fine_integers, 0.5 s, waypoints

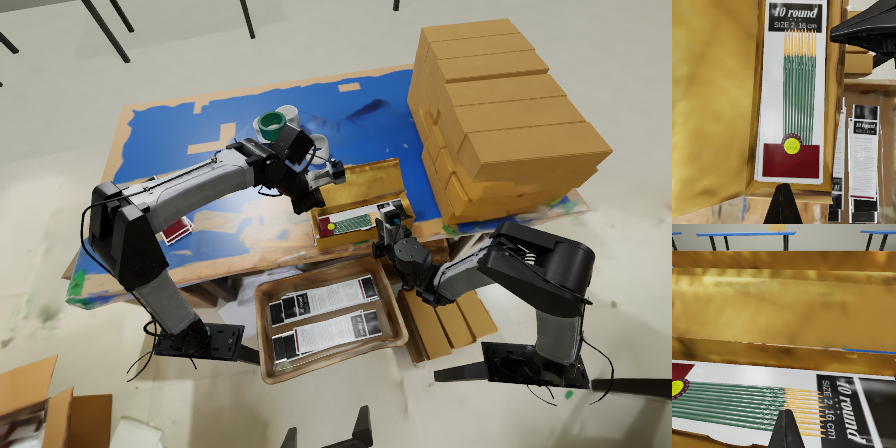R 321 -42 80, 89 42 -19, 42 -91 -2, 0. L 330 111 147, 17 -44 -88, -94 -35 -1, 0. Camera -77 12 739, 51 8 -86, 7 -100 -5
32124,-4201,7981,-21691,-4670,-17914,0,33021,11069,14674,23044,-16078,5875,0

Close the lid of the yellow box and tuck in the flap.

31838,-4232,7111,-21903,-5081,-17661,0,38305,11998,18115,24998,-10059,9840,0
